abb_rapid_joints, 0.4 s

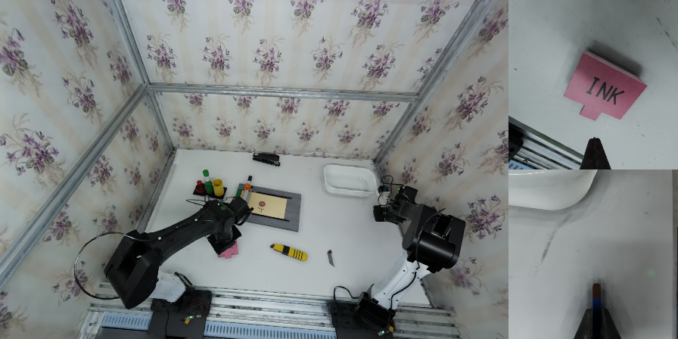R joints -27 113 65 -15 -8 -28, 403 -477 16, 47 -7 -88, 4 -99 10, 7. L joints -37 80 54 -63 0 -80, 176 172 90, 0 0 -100, 67 -74 1, 0. Camera -127 58 889, 65 4 -76, 7 -100 1
T_ROB_R: MoveAbsJ [-27.2,112.7,64.7,-15.4,-8.3,-28.3], vmax, fine, tool0;
T_ROB_R: g_MoveTo 6.6;
T_ROB_L: MoveAbsJ [-37.4,80.1,53.7,-63.3,0.1,-79.7], vmax, fine, tool0;
T_ROB_L: g_MoveTo 0.0;

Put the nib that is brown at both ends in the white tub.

T_ROB_R: MoveAbsJ [-27.1,110.1,66.9,-18.4,-8.7,-28.3], vmax, fine, tool0;
T_ROB_R: g_MoveTo 3.7;
